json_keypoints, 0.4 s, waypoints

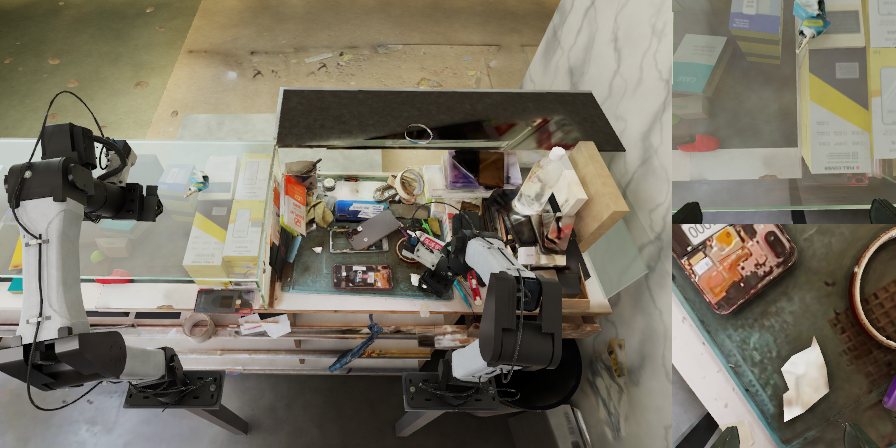R 259 -283 56, 16 29 -94, 83 -56 -3, 58. L 281 354 322, 47 -1 -88, -1 -100 1, 92. Camera -173 -45 938, 56 0 -83, 1 -100 1
{"right": {"points": [239.9, -318.3, 168.7, 227.0, -261.2, 56.9, 291.7, -305.0, 54.4]}, "left": {"points": [224.2, 354.9, 427.6, 280.6, 297.6, 322.3, 281.4, 409.7, 321.5]}}

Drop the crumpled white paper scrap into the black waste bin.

{"right": {"points": [261.3, -298.7, 137.3, 243.2, -253.3, 21.0, 307.2, -297.1, 19.8]}}
